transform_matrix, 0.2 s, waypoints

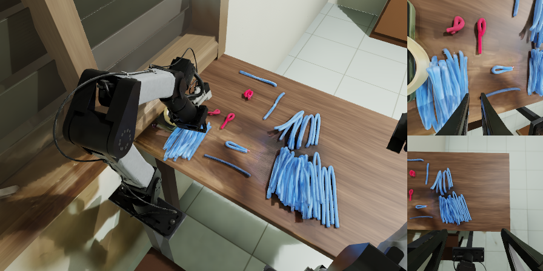R 270 -261 308, 48 2 -88, 2 -100 -1, 92. L 267 217 67, 33 -30 -90, 6 -94 34, 21. Camera -191 -83 734, 52 33 -79, 54 -84 0
right matrix: 0.878 0.021 0.478 0.270 0.015 -1.000 0.016 -0.261 0.478 -0.007 -0.878 0.308; gripper: 0.092
left matrix: 0.943 0.060 0.327 0.267 0.164 -0.939 -0.301 0.217 0.289 0.338 -0.896 0.067; gripper: 0.021

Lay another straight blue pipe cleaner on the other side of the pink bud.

right matrix: 0.877 0.021 0.479 0.270 0.015 -1.000 0.016 -0.261 0.479 -0.007 -0.878 0.308
left matrix: 0.941 0.049 0.336 0.270 0.167 -0.928 -0.333 0.216 0.295 0.369 -0.881 0.056; gripper: 0.019
